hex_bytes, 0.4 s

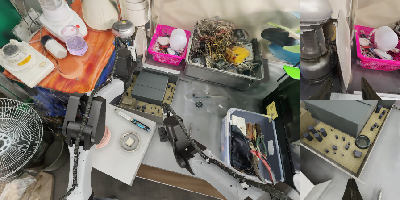R 73 641 255, -18 67 72, 97 -1 25, 2. L -64 568 597, 25 28 92, 97 -13 -22, 47. Camera 699, 0 86 51, 100 -1 0

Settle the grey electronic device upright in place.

80F8008118077FC805FB57EA7FA8368008008007C9
